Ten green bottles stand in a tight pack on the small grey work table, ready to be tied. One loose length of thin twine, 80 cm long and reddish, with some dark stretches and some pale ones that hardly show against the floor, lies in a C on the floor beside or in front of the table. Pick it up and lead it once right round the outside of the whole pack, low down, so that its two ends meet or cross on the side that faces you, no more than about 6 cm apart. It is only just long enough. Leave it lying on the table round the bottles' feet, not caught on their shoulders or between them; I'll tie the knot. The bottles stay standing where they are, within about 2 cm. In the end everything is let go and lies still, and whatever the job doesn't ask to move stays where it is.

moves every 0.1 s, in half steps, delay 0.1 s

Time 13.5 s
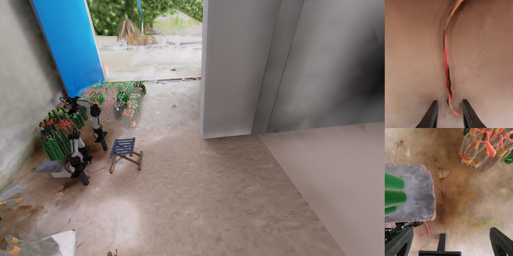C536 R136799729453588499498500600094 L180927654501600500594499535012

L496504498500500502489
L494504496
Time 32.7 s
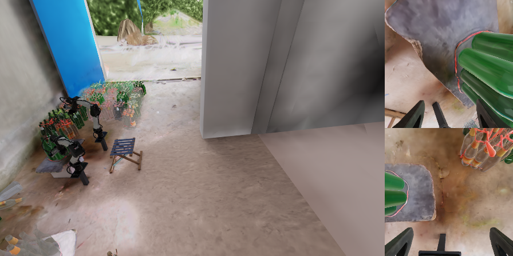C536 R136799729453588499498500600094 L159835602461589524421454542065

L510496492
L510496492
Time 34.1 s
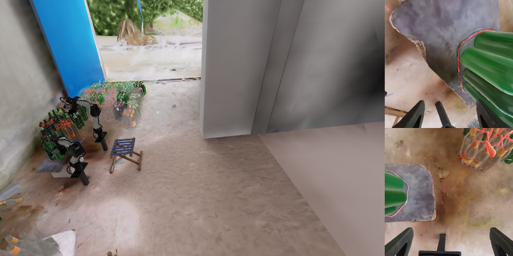C536 R136799729453588499498500600094 L161834601462589524422455544065

hold
hold
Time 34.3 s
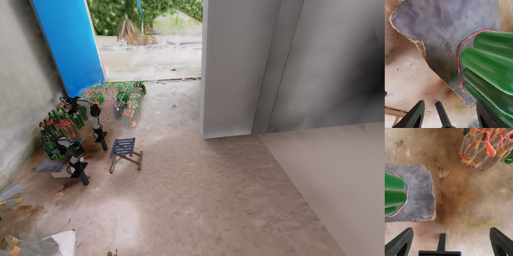C536 R136799729453588499498500600094 L161834601462589524422455544065

hold
hold
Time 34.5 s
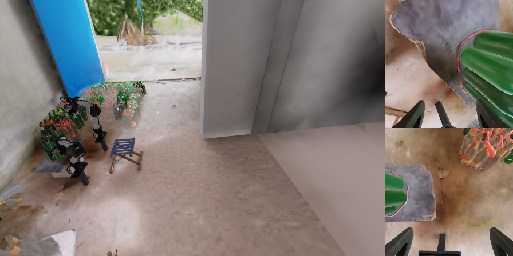C536 R136799729453588499498500600094 L161834601462589524422455544065

done
